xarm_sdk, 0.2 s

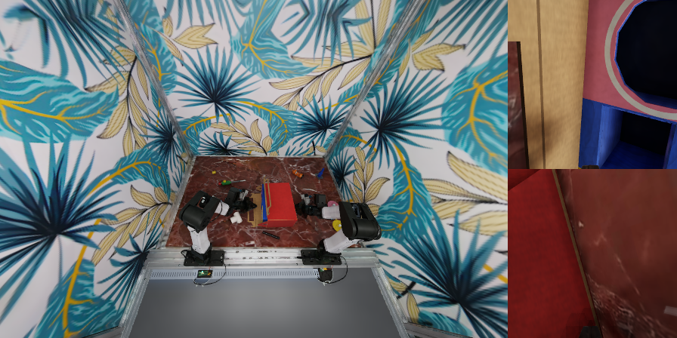R 274 -199 18, 38 73 -57, -27 -50 -82, 0. L 278 38 36, 16 -86 -48, 7 -47 88, 0. Camera -105 62 890, 63 -2 -78, -1 -100 2
right.set_servo_cartesian([273.9, -199.3, 18.3, -124.8, 0.0, -28.0])
right.set_gripper_position(0)
left.set_servo_cartesian([278.1, 38.1, 35.6, 118.6, -0.9, 10.3])
left.set_gripper_position(0)

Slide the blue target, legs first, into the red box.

right.set_servo_cartesian([274.0, -199.4, 18.3, -124.8, 0.1, -27.9])
left.set_servo_cartesian([280.1, 36.9, 26.3, 120.2, 0.3, 11.7])
